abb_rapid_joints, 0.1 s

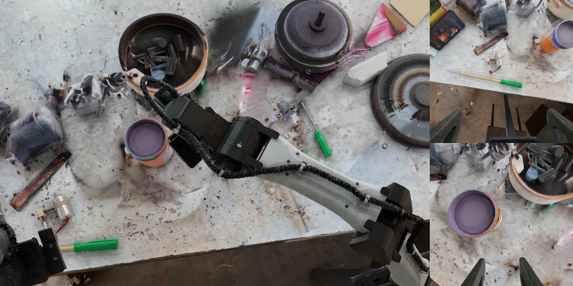R joints 43 127 125 -56 7 13, 420 51 191, 47 27 -84, 47 -88 -2, 38. L joints 12 78 99 -84 5 12, 279 352 319, 46 0 -89, -2 -100 -1, 94. Camera 155 72 1041, 26 -8 -96, -31 -95 0
T_ROB_R: MoveAbsJ [43.1,126.9,125.0,-55.9,7.4,13.1], vmax, fine, tool0;
T_ROB_R: g_MoveTo 37.6;
T_ROB_L: MoveAbsJ [11.8,77.7,98.9,-83.9,5.4,11.8], vmax, fine, tool0;
T_ROB_L: g_MoveTo 94.0;

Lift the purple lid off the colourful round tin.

T_ROB_R: MoveAbsJ [43.5,130.1,127.4,-53.4,8.8,13.2], vmax, fine, tool0;
T_ROB_R: g_MoveTo 36.8;
